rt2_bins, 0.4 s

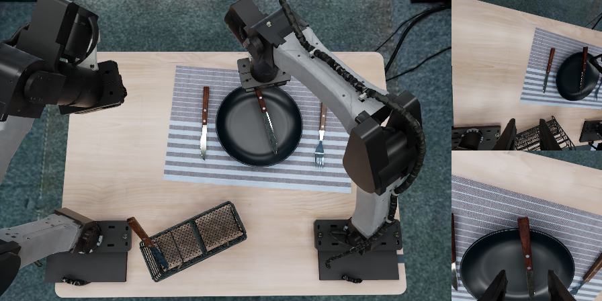R 339 -85 94, 7 -3 -100, 19 -98 4, 44. L 248 189 271, 26 -19 -95, 13 -96 23, 26. Camera 26 6 858, 20 -1 -98, 0 -100 1

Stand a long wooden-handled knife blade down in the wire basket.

0 128 128 128 129 128 129 133 128 128 128 128 128 128 181
